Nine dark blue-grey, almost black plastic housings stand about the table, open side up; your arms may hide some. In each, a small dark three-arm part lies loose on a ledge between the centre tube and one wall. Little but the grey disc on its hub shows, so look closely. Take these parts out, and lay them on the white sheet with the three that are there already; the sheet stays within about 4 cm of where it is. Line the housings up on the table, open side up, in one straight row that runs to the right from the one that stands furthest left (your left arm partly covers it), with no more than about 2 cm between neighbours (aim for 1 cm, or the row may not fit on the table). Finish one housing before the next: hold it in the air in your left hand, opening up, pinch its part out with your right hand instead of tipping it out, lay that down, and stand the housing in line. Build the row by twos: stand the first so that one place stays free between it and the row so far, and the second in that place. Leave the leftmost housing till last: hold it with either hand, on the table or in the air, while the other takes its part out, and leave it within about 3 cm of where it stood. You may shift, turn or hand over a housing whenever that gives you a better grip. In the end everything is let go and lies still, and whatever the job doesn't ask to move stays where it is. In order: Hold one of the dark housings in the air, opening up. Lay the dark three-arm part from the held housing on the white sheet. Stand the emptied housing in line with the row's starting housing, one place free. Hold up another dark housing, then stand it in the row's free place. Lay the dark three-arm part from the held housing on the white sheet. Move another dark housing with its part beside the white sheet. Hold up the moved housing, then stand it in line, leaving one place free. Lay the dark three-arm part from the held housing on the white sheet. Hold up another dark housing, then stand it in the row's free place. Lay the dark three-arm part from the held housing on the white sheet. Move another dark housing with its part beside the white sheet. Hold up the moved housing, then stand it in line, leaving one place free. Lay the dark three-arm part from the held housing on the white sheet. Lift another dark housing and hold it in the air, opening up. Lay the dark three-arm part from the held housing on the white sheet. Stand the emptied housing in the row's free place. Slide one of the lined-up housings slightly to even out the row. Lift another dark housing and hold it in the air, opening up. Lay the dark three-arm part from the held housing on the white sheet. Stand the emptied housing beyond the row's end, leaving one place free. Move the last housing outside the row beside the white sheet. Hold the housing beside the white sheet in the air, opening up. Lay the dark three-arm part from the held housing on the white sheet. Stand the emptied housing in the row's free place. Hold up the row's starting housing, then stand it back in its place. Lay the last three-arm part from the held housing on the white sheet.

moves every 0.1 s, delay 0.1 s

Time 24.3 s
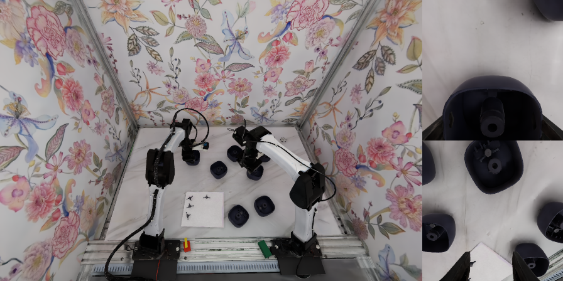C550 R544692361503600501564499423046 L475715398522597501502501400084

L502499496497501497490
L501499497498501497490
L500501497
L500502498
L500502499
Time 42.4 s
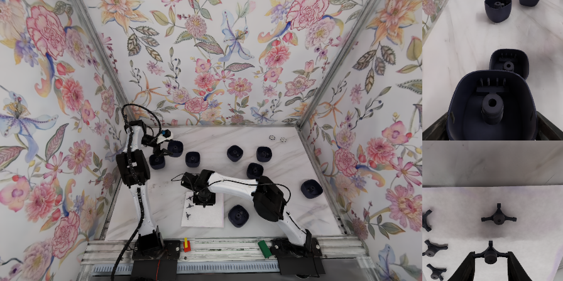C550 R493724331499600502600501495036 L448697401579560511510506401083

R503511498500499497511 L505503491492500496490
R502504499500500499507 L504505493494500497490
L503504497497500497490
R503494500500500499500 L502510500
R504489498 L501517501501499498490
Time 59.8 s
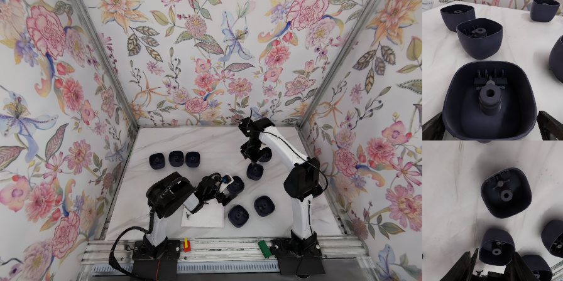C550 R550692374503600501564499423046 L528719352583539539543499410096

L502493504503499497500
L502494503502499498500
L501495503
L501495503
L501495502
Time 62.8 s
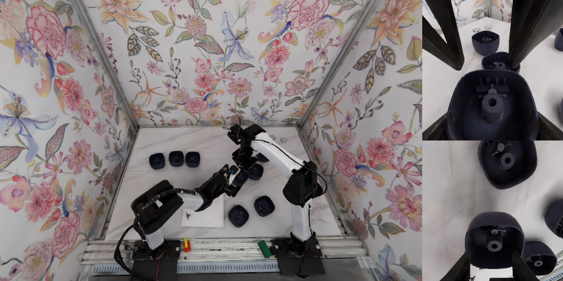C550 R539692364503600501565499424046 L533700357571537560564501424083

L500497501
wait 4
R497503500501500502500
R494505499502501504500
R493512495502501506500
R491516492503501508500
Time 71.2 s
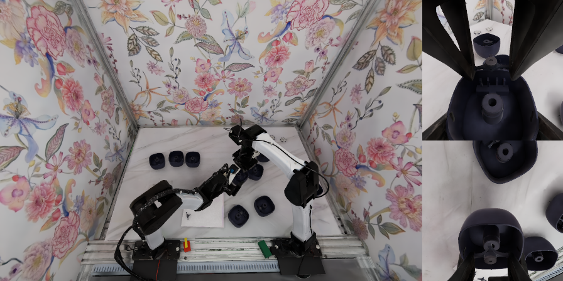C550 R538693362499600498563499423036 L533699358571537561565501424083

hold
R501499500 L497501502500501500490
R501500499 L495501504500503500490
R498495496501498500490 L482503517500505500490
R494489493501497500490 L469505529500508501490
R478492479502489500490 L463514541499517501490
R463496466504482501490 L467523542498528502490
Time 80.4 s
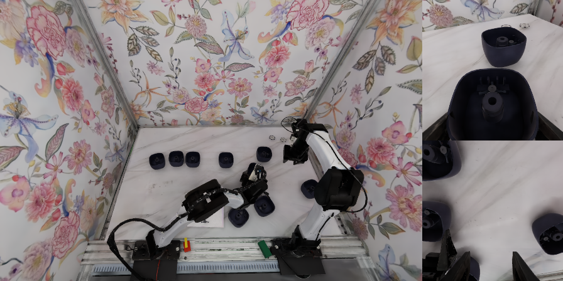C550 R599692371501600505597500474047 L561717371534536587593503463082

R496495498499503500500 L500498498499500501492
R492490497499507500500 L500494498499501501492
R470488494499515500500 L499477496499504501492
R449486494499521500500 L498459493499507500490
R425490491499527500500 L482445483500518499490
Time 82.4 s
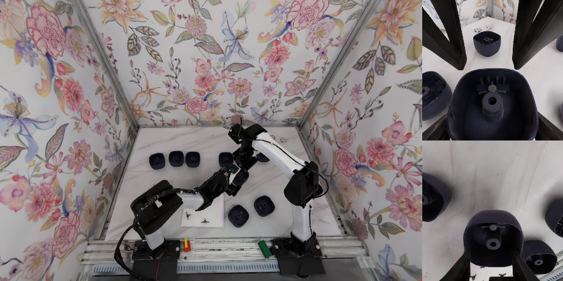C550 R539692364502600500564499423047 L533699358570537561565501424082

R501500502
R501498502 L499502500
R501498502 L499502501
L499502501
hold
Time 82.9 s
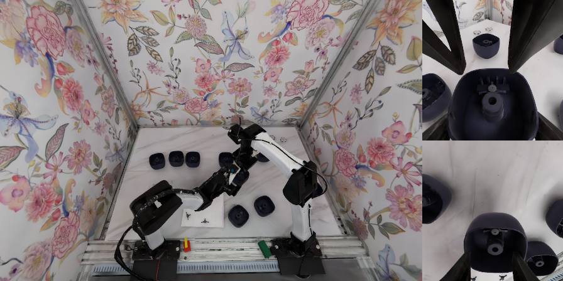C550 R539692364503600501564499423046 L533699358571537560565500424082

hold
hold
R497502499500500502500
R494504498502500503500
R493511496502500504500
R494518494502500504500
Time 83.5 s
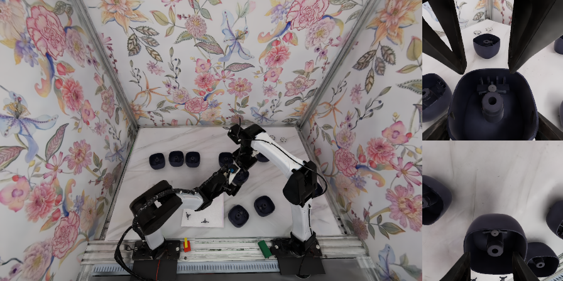C550 R539695364503600501564499423046 L533699358571537560565500424082

R495517494502500504500
R494513495503500505500
R494505497503500505500
R495500496503500504500
R495495497503499504500
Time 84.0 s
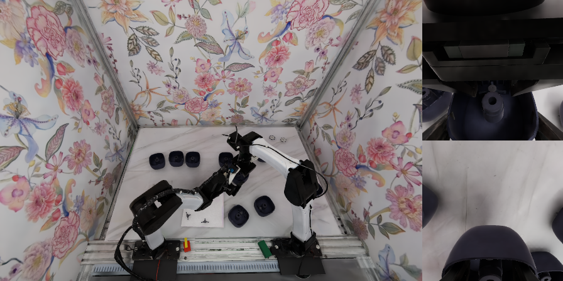C550 R539703363504600499563497423046 L533699358571537560565500424082

R496494496502499504500
R497493496502499503500
R497493496502499503500
R497493496502499503500
R497493496502499503500
R497493497501499503500
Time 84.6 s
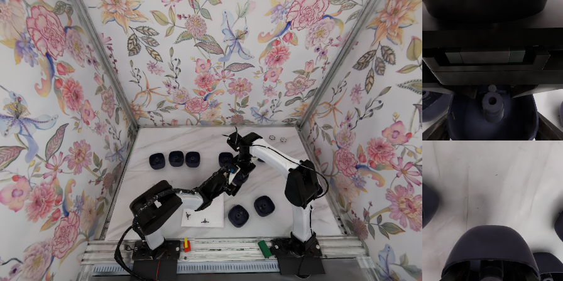C550 R539703363503600502563500423046 L533699358571537560565500424082

R498495497
R499499497
R499501497
R500501498
hold
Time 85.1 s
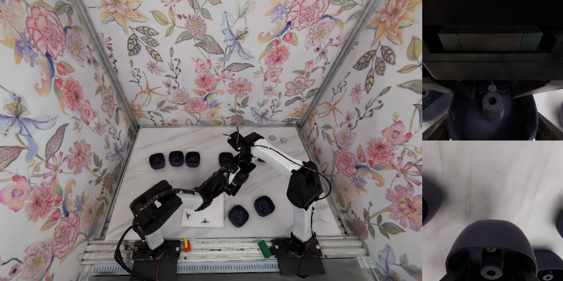C550 R538702362500600502564501423046 L533699358571537560565500424082

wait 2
R501503500
R501505500499500499500
R501509500498500498500
R500513501497500497500
R500513501497500497500
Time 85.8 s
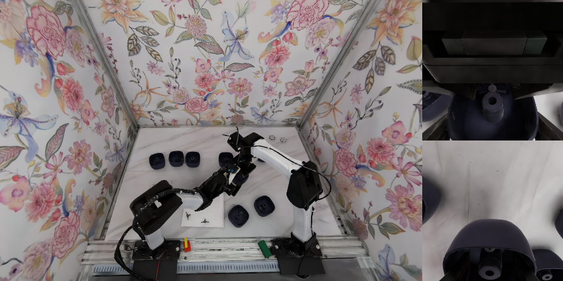C550 R538702362501600501564500423046 L533700358571537560565501424082

R500513501497500497500
R500512501497500498500
R500511501498500498500
R500509501
R500505501
R500502501
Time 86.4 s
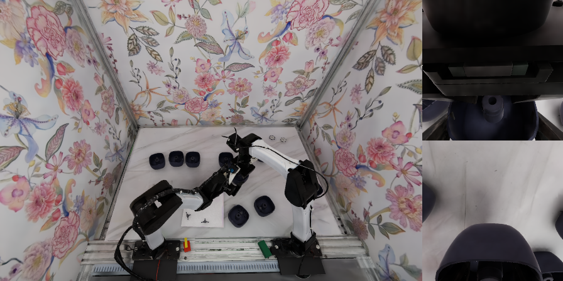C550 R538705362502600499564498423046 L533700358571537560565501424082

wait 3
R500501500500500499492
R501500500500500499492
R501500500500500499485
R501499500500500500489
R501499500500501500492
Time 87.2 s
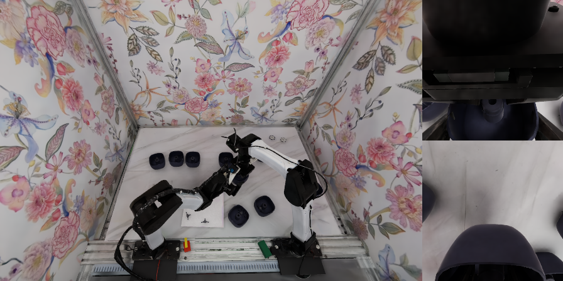C550 R538705362503600499564497423036 L533700358571537560565501424082

R501499500500501500492
R502497499499500499492
R502495498
R503487497
R503479498499500499490
R502470500
R502466500
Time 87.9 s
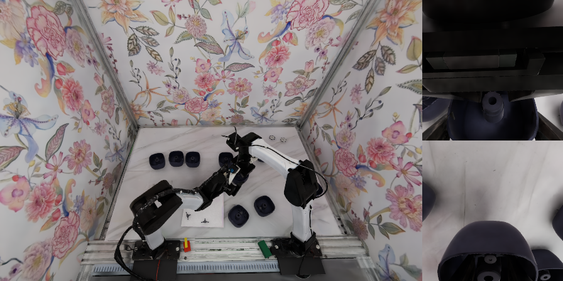C550 R538701362503600499564497423036 L533700358571537560565500424082

R505472501
R508479501498500499490
R509489501
R508494500
R507497501
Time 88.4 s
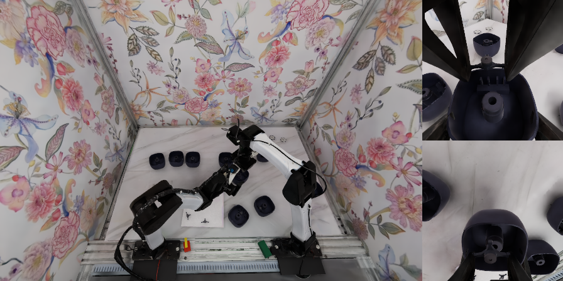C550 R538693363503600499564498424036 L533700358571537560565500424082

R505498501
R504497502
R503497502
R503497502
R503497502
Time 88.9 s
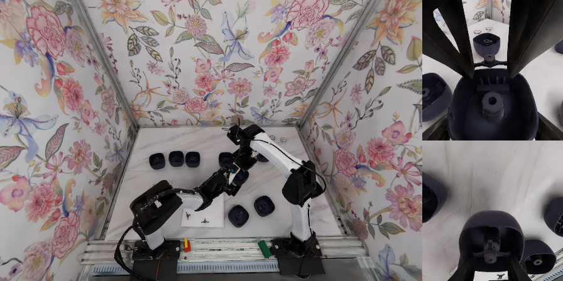C550 R539693363503600498564497424036 L533700358571537560565500424082

R502498501
hold
hold
hold
hold
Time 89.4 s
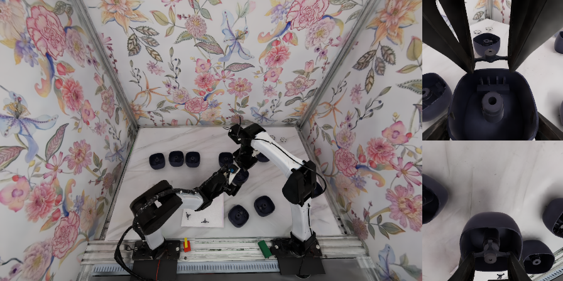C550 R540692363503600498564496424036 L533700358571537560565500424082

R499500499 L496500500
R500500499 L492500499500502500490
R496495496500499500490 L472504502499505502490
R492490494501497500490 L452508504497509503490
R474493481502488501490 L437498514495518506490
R457500470502480502490 L436488519492528507490
R438517452502470501490 L447484531490541509490
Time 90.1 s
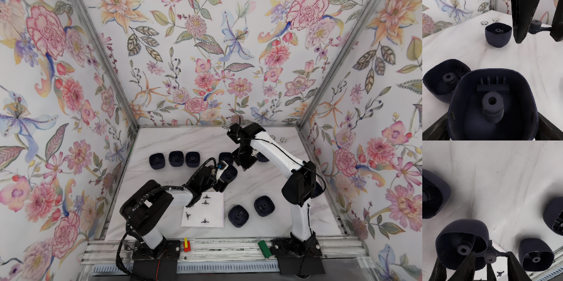C550 R534691360503600499570498429036 L512701367572543554560500420082

R429530444503465502490 L461486537488551510490
R427540441503463503490 L473497538488555512490
R426541443504463505490 L476514531486553514490
R428544449504465505490 L482524520486543511490
R431551452503467504490 L483521522490532508490
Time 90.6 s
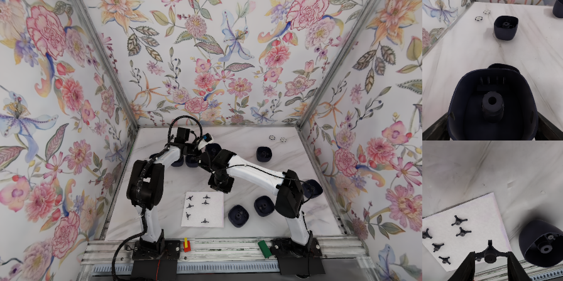C550 R506704334502600501596498471036 L502694395580556520520505402082

R448555465502476503490 L484515507491522503490
R463553477502483503490 L486511484489514501490
R481542490502492503490 L495505467487509499490
R491534499501497502490 L502497474490506496490
R496523500 L505496481492504495490
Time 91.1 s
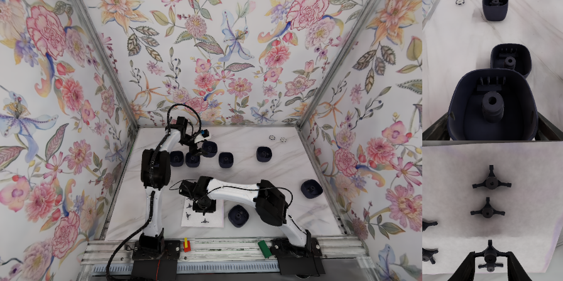C550 R494723322502600502600498494036 L495699402578562506504504400082

R498515499 L505495484493503495490
R499509499 L504496487494502496490
R499506499 L503497490495502498490
R499504499 L501500494497501499490
R500504499 L501502498
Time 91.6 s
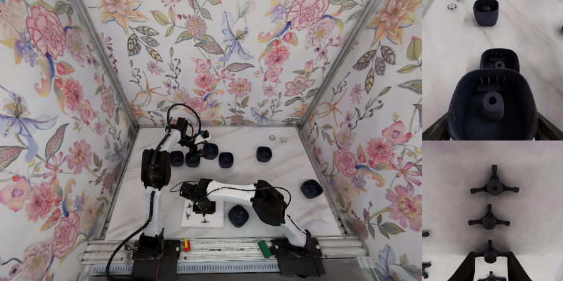C550 R493726323501600502600499494036 L497698398581559500501498400082

R501504498500499500514 L500511502501500500490
R501503499500499499511 L500520504
R501501499500500499507 L500532503
L499541503
R502496499 L499543502
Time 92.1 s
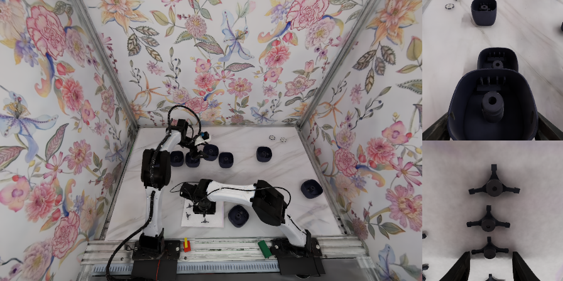C550 R494727322502600502600498495047 L497703398581558500501499400082

R504492499500500498500 L499541502
R506475502 L499530502500499500490
R508459505501499499500 L499520503
R520449520503498501500 L500513503
R533445534505497503500 L499511502
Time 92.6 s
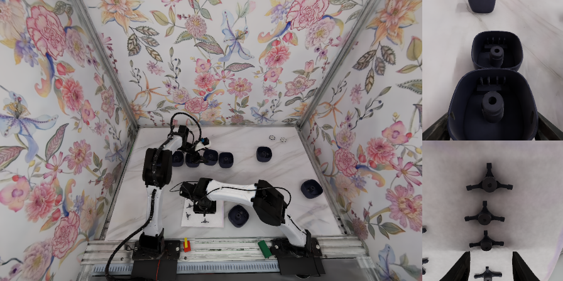C550 R495723323504600501600496497046 L497711397581558500501499400082

R553453552507498503525 L499511501499499501516
R567467561508498502525 L499510500499499501516
R573482562508497500538 L499511500499499501512
R571489561508496500526 L498511499
R566489561509495502514 L498505499498499502500
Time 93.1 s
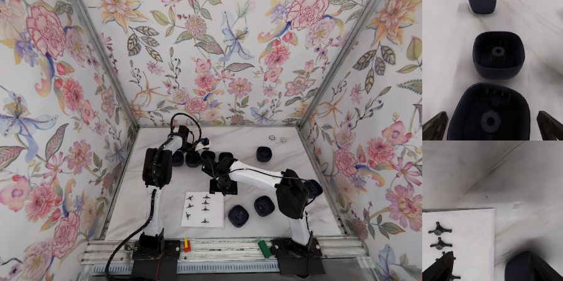C550 R522713345504600505600496493095 L497712397582558500501499400096

R565487562510494503500 L498497500498499502500
R564486563511494503500 L500477501499496501500
R564486564511494503500 L502459503501493500500
R564487563511494502500 L510445490504484495500
R565487562511493501500 L518434475507476492500
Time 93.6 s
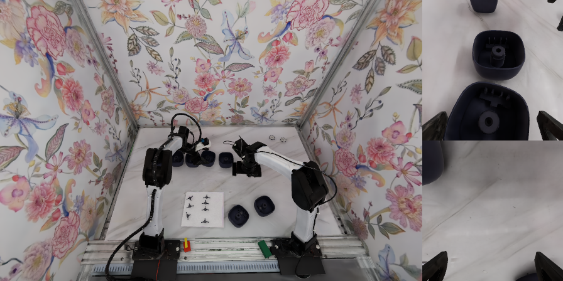C550 R552713370503599512600498491095 L498710396582557502506495400096

R564488561510494501500 L525438454510467488500
R561488563510495501500 L531444454515460485500
R547491557509496501500 L530464451517455482500
R535494546507496502500 L528476453517450480500
R516494528505496502500 L524489456517453481500
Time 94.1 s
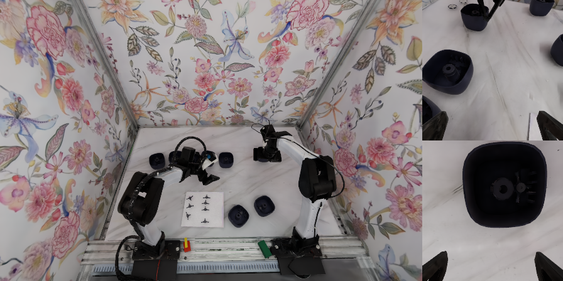C550 R579712391505598520599498489095 L509705361580552529537495407096

R502493517504496503500 L521493460517457481500
R495492511504497503500 L511485488516466484500
R494492510504498503500 L504478510513474486500
R495492510504499503500 L497470526512479488500
R495492510504499503500 L497472523510485490500
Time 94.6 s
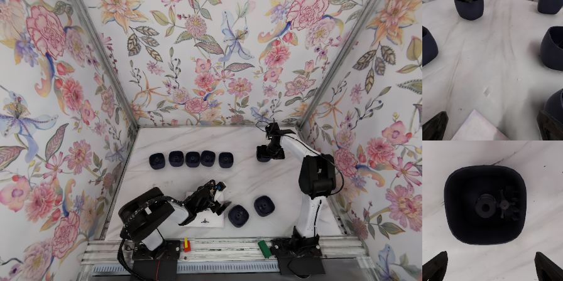C550 R581713392504598520600498491095 L517713342573545552558499419096

R495492510504499503500 L496477518508489493500
R496493509504499502500 L497482514506492494500
R497496506503500502500 L497484512506493495500
R499498503 L497485511505494496500
L497487509505495497500
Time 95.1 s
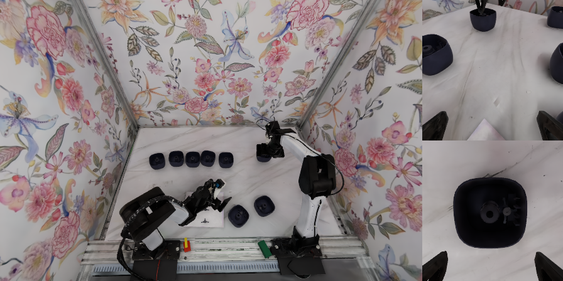C550 R580711395502597524600500492095 L517710345571540558563500422096

L498490507503496498500
L499492504502497498500
L499494502
L500495501
L501497500
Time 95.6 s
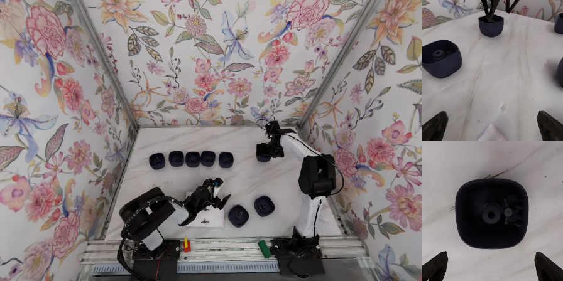C550 R580711395502597524600500492095 L516708347570537562566501425096

hold
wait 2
R500501503500498500500
R500504505501497500500
R500514505501497500500
R499526503
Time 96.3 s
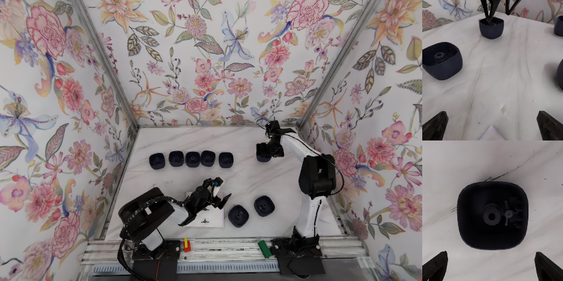C550 R579710397501597526600501493095 L516708347570536562566501425096

R500532502
R501534501495499499500
R502526510495499499500
R502516519496499499500
R503506523
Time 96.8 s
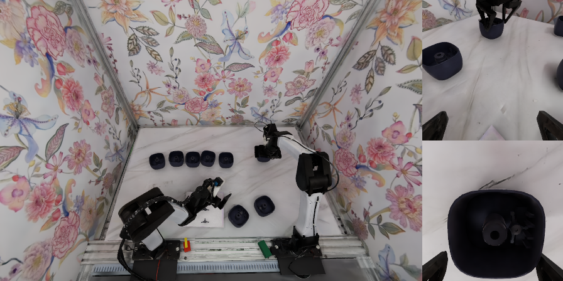C550 R579719401501597524600500494095 L516708347570536562566501425096

R503502518499499500500
R503504504
R502508496496499500500
R502510492495499499500
R502509493496499499500
